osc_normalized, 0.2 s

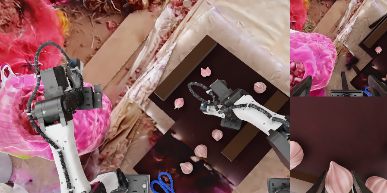R 248 -96 26, -2 -1 -100, 97 -26 -1, 38. L 272 361 323, 42 1 -91, 1 -100 0, 94. Camera 5 -15 1280, 25 19 -95, 3 -98 -19

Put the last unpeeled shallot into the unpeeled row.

[0.003, 0.003, -0.004, 0.000, 0.000, 0.000, 0.27, 0.000, 0.000, 0.000, 0.000, 0.000, 0.000, -1.00]
